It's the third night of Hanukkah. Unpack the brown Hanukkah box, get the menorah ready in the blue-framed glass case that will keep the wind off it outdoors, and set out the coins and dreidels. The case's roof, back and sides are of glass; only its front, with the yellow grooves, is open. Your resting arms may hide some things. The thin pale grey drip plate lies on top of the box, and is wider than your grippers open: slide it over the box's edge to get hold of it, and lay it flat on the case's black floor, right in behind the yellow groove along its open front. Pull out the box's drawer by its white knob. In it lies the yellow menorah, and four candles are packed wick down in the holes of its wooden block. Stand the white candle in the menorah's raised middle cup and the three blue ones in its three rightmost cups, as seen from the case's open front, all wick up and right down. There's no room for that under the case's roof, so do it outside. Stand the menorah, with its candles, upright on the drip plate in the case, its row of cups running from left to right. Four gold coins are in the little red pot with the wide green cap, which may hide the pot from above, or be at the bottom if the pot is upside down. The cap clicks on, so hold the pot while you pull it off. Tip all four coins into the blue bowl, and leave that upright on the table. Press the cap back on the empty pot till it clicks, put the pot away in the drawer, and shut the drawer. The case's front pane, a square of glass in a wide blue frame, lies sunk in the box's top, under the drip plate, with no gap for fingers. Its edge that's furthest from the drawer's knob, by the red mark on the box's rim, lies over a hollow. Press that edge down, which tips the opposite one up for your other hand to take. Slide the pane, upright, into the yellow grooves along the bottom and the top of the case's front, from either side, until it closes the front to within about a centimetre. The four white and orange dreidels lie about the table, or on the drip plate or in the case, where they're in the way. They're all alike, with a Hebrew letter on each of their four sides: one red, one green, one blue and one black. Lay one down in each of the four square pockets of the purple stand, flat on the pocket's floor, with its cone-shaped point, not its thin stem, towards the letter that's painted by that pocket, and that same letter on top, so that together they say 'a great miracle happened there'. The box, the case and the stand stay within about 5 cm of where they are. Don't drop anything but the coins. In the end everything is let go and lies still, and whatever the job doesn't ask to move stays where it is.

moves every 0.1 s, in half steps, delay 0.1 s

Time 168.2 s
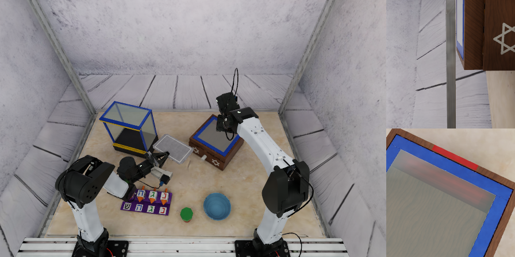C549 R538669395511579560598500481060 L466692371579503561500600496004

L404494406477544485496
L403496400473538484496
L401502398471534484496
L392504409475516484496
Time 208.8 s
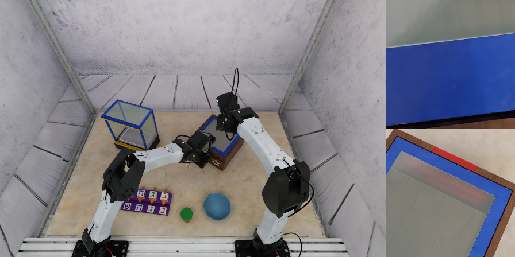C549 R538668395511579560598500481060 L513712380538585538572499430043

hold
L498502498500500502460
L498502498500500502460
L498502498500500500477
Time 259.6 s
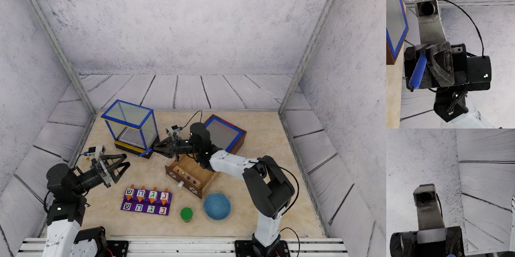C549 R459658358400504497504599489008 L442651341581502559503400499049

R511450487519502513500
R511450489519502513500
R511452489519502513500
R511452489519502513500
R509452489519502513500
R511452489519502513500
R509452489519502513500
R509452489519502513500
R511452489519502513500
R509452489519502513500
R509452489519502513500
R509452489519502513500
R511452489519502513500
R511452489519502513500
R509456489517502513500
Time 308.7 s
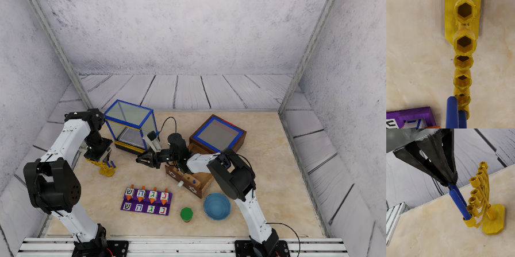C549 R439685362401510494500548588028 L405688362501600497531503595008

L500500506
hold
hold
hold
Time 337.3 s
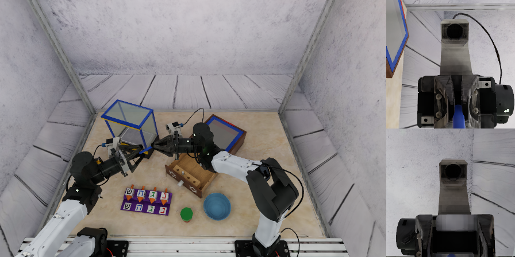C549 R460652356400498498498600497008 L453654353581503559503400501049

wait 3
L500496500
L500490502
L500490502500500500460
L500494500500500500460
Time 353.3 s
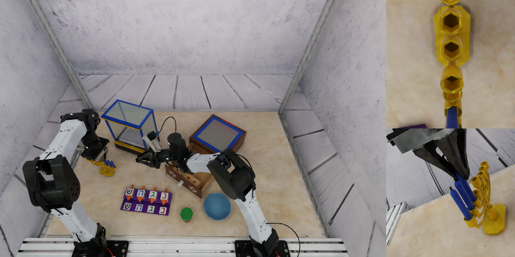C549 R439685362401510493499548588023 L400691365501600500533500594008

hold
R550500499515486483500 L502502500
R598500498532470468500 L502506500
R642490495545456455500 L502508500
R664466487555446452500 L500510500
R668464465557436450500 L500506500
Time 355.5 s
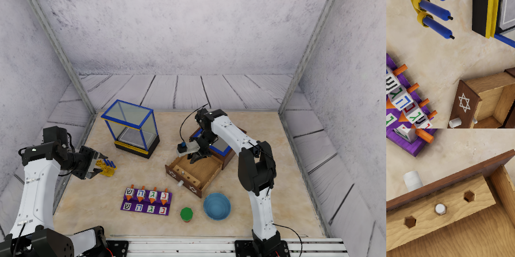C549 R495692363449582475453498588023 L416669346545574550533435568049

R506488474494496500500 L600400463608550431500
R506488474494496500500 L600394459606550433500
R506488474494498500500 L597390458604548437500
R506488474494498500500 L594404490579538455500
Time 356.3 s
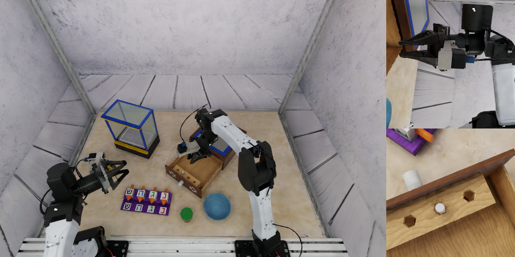C549 R496693363450582474453498588023 L443657338583508554505400507049

R504486476494498500500 L491452521518490495500
R503484482 L493468514514494497500
R501486484 L497478510510496499500
R499492488 L497484508508498499500
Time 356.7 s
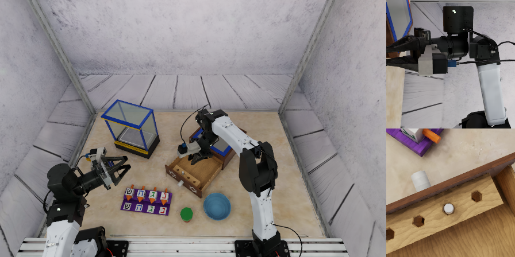C549 R496692362450582474452499588023 L442653340582503557503400502049

R499492488 L497486508506498500500
R497494490 L497486508506498500500
R497492490 L499488508506498500500
R497492490 L499488508508498501500
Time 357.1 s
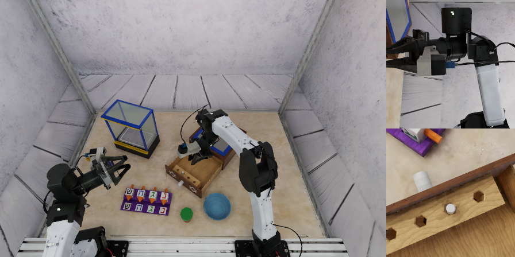C549 R497692361450582473452499588023 L442652340582503557502400502049

R497492490 L497488508508498501500
R497492490 L497488508508498501500
R497494490 L496488506508498501500
R497494492 L498488506508500501500
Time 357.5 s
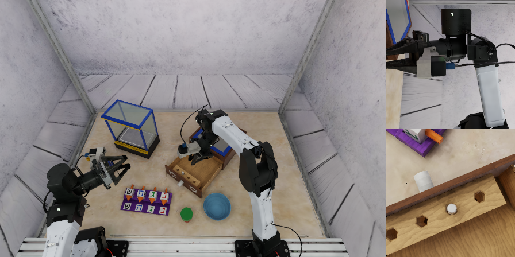C549 R497692361450582473452500588023 L442652340582503558502400502049

R498494494 L498488506508500501500
R496492494 L498488506508500501500
R496494494 L498488506508498501500
R496494494 L499488508508498501500
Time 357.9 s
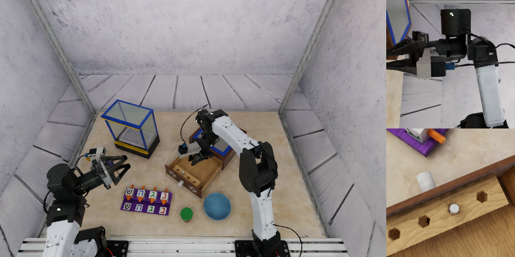C549 R497692361450582472452501588023 L442652340582503558503400502049

R496494494 L498490506
R496494494 L498492506
R496494494 L498492506
R496494494 L498492506
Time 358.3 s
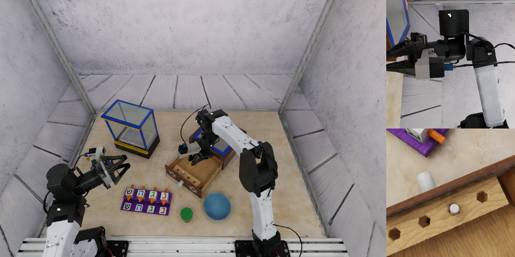C549 R497692361450582473452500588023 L442652340581503558503400501049

R496494496 L498492506
R496496496 L498492506
R498498496 L498492506
L498492506
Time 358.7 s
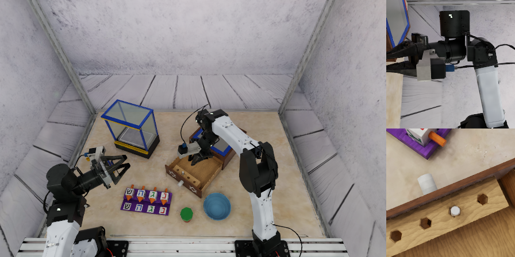C549 R497691360450582472452500588023 L442652340581503558503400501049

L498492506
L498494506
R486518495 L498496506
R471536492 L498496504
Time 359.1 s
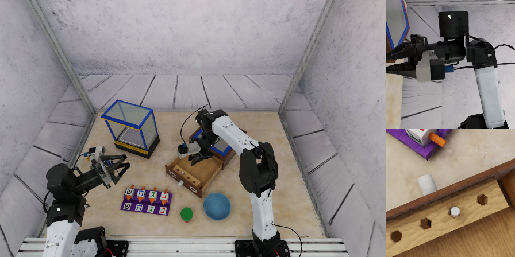C549 R496691360450582472452501588023 L442651340581502558503400499049

R465544492 L498496504
R466542500 L498496504
R475534510504504502500 L498496504
R479532513502506502500 L498496504
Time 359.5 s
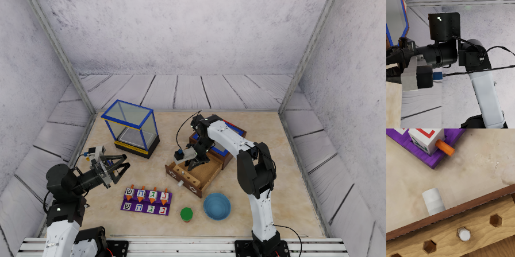C549 R492697356451582470449501586023 L442651340581502558503400499049

R481530511502506502500 L500496504
R483530509 L500496504
R482532505 L500496504
R482530505 L498496504
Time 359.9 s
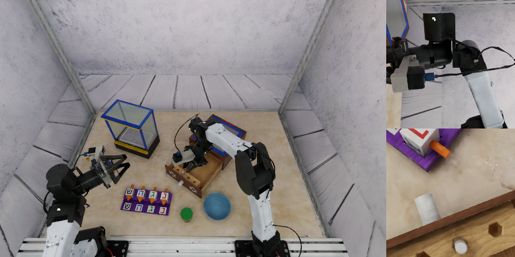C549 R490700356450582471450500586023 L442651340581502558503400499049

R480530505 L498496504
R482530505 L498496504
R482530507 L500496504
R482532507 L500496504
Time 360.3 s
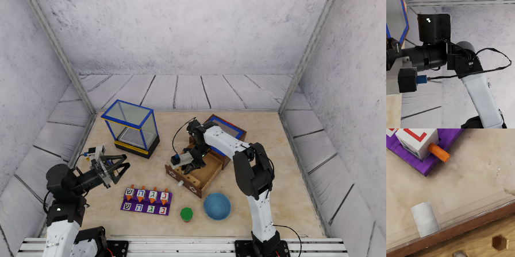C549 R489702355450582471450500586023 L442651340581502558503400499049

R487526509 L500496504
R489522509 L500496504
R493520510 L500496504
R495520508 L498496502
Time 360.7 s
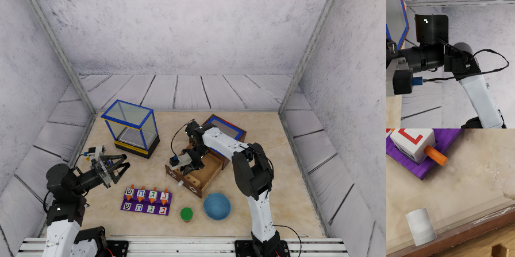C549 R487703355450582472450499587023 L442651340581502558503400499049

R497520508 L498496504
R497520508 L498496502
R496520506 L500496502
R496518506 L500496502
R496520506
R497518508 L500496502
R497518508 L500496502
R497518508 L500496502
R496518506
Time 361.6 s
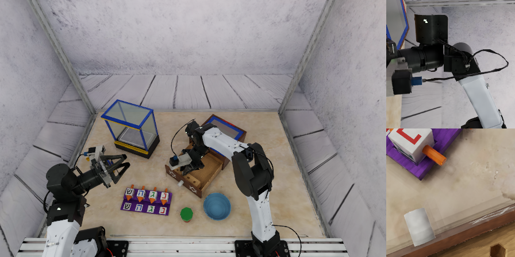C549 R487703355450582472450499587023 L442651340581502558503400499049

R497518508
R496518506
R496518506
R496518506
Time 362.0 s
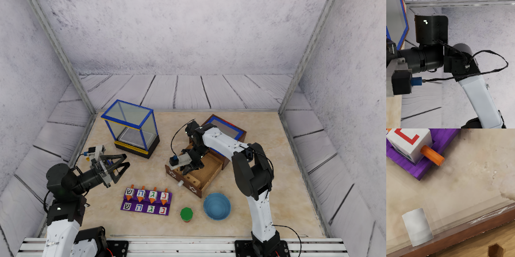C549 R487703355449582473451498587023 L442651341581502559503400499049

R498518504
R498518504
R498518504
R498518504
R498518504
R498518504
R498518502
R500514502
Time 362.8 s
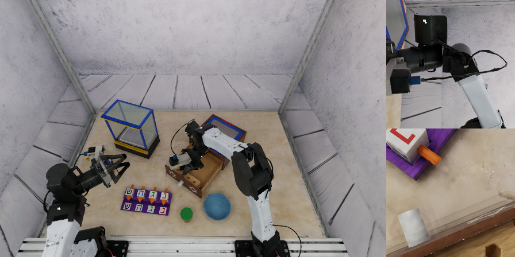C549 R487704356449582473451499587023 L442651341581502559503400499049

R500508500
R500508500498500498482
R500508500498500498482
R500508500498500498493
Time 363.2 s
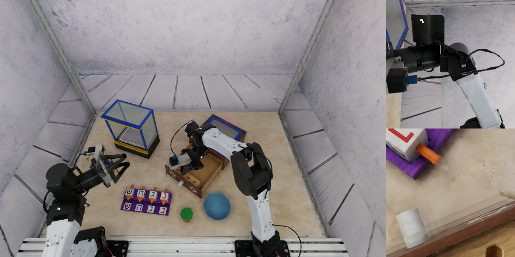C549 R487705356449582473451499587008 L442651341581502559503400499049

R500508500
R500508500
R500506500
R500506500
R500506500
R500506500
R500506502
R502506502
R502506502
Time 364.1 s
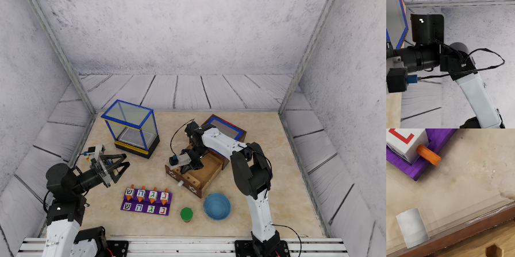C549 R487705356449581472452500587008 L442651341581502559503400499049

R502506502
R502506502
R502506502
R502506502
R502484500
R502460500
R504426500
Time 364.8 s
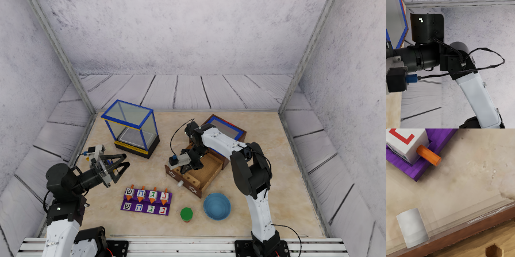C549 R486704356450581471452501587008 L442651341581502559503400499049

R504390500
R496372504502510502500
R489368511500522504500
R464380526489552513500
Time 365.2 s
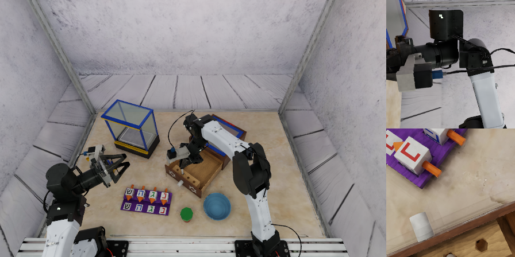C549 R485690358449581473454501589008 L442651341581502559503400499049

R444390538477580518500
R432402538460596529500
R421394545456604539500
R421386543449602551500
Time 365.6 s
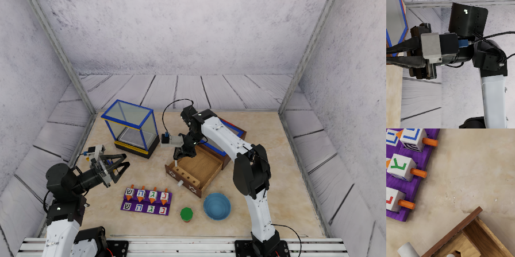C549 R477684363437576483494517598008 L442651341581502559503400499049

R421378543446598560500
R424374535438588566500
R428372527435580572500
R439366512429566577500
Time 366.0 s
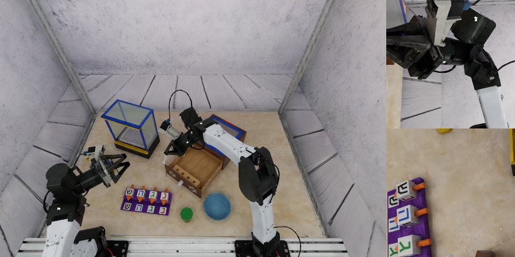C549 R467680367420559496533551579008 L442651341581502559503400499049

R448358501425558581500
R461344487421544583500
R472334472419532585500
R487322451417518586500
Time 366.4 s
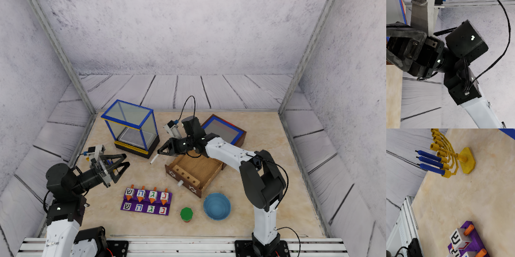C549 R461676365406535500533588533008 L442651341581502559503400499049

R502314434415506584500
R507330447448500568500
R508348465479498549500
R509370483504500536500
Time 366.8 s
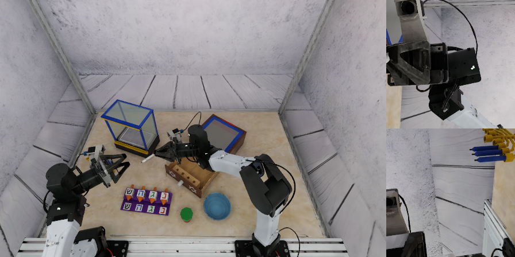C549 R460666359401510498510599491008 L442651341581502559503400499049

R511392487514500527500
R511408487518502523500
R511414487521502521500
R511418487521502519500
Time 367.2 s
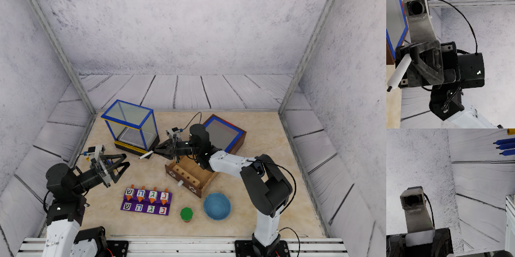C549 R459662359400506497506599487008 L442651341581502559503400499049

R513422487521502517500
R513422487523502517500
R513424487523502517500
R511424489523502517500
R511424487523502517500
R513422489523502517500
R511422489523502517500
R511424489523502517500
R513424489523504517500
R511424489523504517500
R511424489523504517500
R511424489523504517500
R513424489523504517500
R513424489523504517500
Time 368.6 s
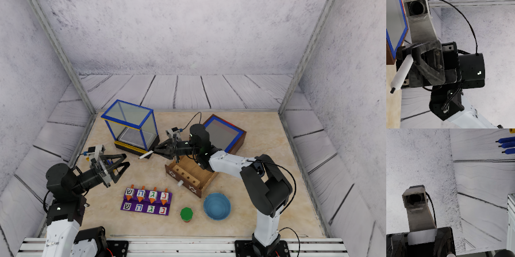C549 R459661358400505497506599488008 L442651341581502559503400499049

R511428491521504517500
R510442493519504513500
R508450495515502511500
R508452495515502511500
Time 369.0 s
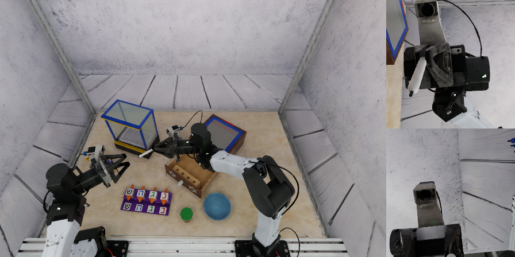C549 R460658358400503497503600491008 L442651341581502559503400499049

R508452495515504511500
R508452495515504511500
R508452495515504511500
R508452495515502511500
R508452495515502511500
R508456495513502509500
R508460495513504509500
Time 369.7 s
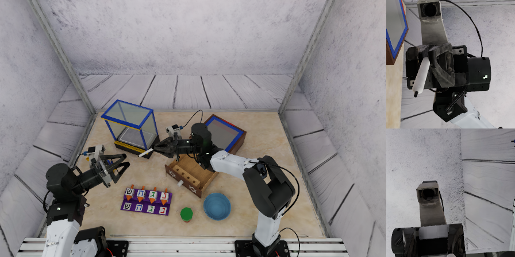C549 R460657358400502497502600492008 L442651341581502559503400499049

R508460495512504507500
R508462495510502507500
R506464496510502507500
R506468498510502507500
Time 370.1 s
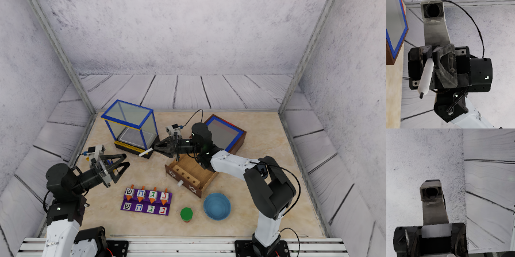C549 R460656357400502497502600493008 L442651341581502559503400499049

R506468498510502507500
R506468498510502507500
R506468498510502507500
R506468498510502507500
R506468498510502507500
R506470498508502505500
R504476498506502506500
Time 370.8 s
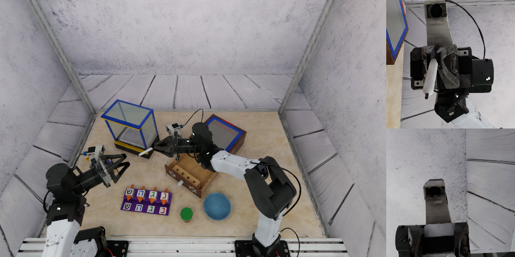C549 R460654357400500497500600495008 L442651341581502559503400499049

R502488500
hold
hold
R500502504
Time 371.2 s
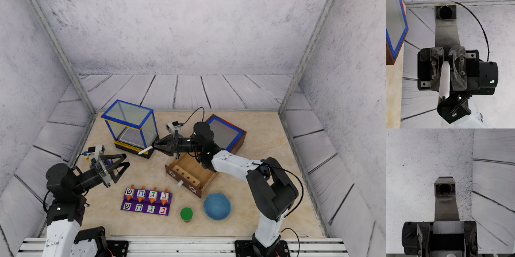C549 R461652357400498497498600498008 L442651341581502559503400499049

R500504504
R500504502
R500504504 L513504513
R500504502 L528508526
R500504502 L532508530
R500504502 L524504531502494498500
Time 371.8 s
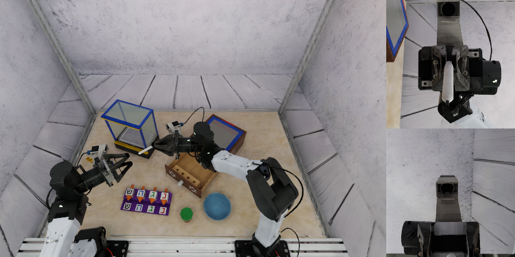C549 R461652357400498497498600498008 L446652343583503556503400501049

R500504504 L514496527504490498500
R500504504 L512494523506490498500
R500504502 L514498523504492498500
R500504502 L513498521504494498500
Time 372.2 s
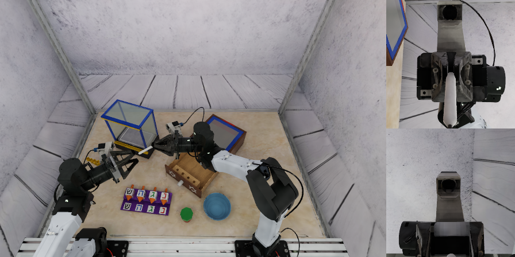C549 R461652357400498497498600498008 L449652346582502558503400500049

R500504502 L515498521
R500502504 L515496519
R500502504 L515494519
R500502504 L515492519
